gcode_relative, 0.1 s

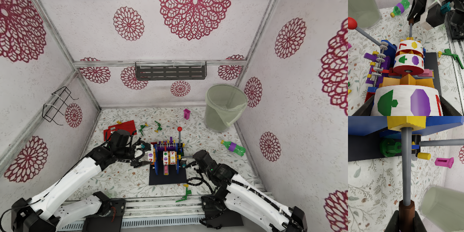R 210 -196 147, 71 13 -69, 70 -1 71, 17. L 195 62 221, 16 -78 -60, -98 -7 -17, 72. Camera -116 -46 884, 65 -3 -76, -4 -100 0

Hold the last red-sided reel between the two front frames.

T1 G91 G1 X0.0 Y0.0 Z0.0 A0.0 B0.0 C0.0 S14.3
T2 G91 G1 X0.2 Y-3.1 Z0.2 A-0.3 B0.2 C-0.4 S30.3
